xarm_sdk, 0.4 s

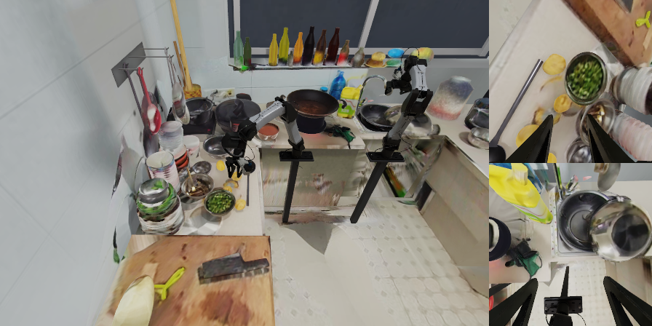R 268 -328 310, 45 -1 -89, -2 -100 0, 92. L -319 652 148, -47 20 -86, -44 79 43, 48. Camera -1185 580 1019, 74 2 -67, 2 -100 -1
right.set_servo_cartesian([268.3, -328.0, 309.6, 179.8, -27.0, -0.9])
right.set_gripper_position(850)
left.set_servo_cartesian([-318.5, 652.4, 148.1, 153.4, -16.4, -142.6])
left.set_gripper_position(444)

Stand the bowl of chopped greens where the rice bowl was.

right.set_servo_cartesian([268.3, -327.9, 309.7, 179.8, -27.1, -0.9])
left.set_servo_cartesian([-335.0, 665.8, 144.4, 151.1, -17.5, -128.9])
left.set_gripper_position(490)
